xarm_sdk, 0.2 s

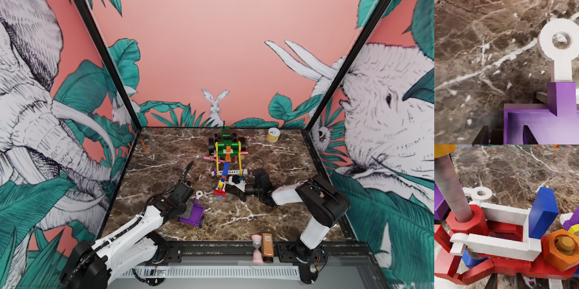R 262 3 64, 17 90 -39, 98 -18 1, 14. L 177 206 56, 37 -10 -92, -26 -97 0, 29. Camera -118 71 880, 63 -2 -77, 0 -100 2
right.set_servo_cartesian([262.0, 3.1, 63.8, 178.9, -67.0, 80.4])
right.set_gripper_position(130)
left.set_servo_cartesian([177.0, 206.1, 55.8, -180.0, -22.4, -15.0])
left.set_gripper_position(267)

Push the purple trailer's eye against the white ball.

right.set_servo_cartesian([267.6, 9.2, 67.5, 175.8, -67.8, 78.0])
right.set_gripper_position(129)
left.set_gripper_position(259)
